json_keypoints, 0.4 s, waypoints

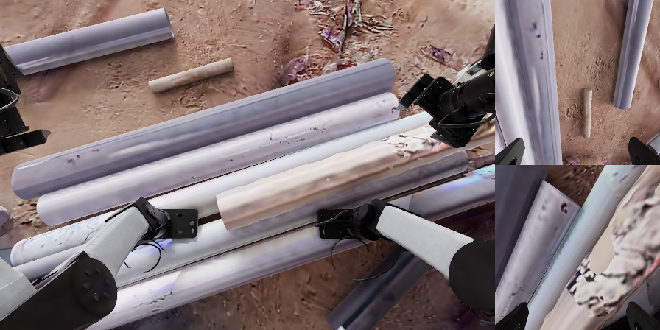R 222 -339 223, 10 -4 -99, -67 -74 -3, 90. L 205 376 348, 32 19 -93, 89 27 36, 95. Camera 44 19 707, 17 1 -99, 0 -100 -1
{"right": {"points": [210.9, -333.6, 342.0, 259.4, -298.1, 224.4, 185.3, -379.3, 220.8]}, "left": {"points": [167.0, 353.6, 459.5, 256.3, 392.0, 368.7, 154.0, 360.7, 327.4]}}

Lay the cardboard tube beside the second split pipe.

{"right": {"points": [153.4, -361.8, 360.3, 217.2, -340.5, 246.5, 112.7, -375.3, 235.3]}, "left": {"points": [167.1, 353.4, 459.5, 256.2, 392.0, 368.8, 154.1, 360.7, 327.4]}}
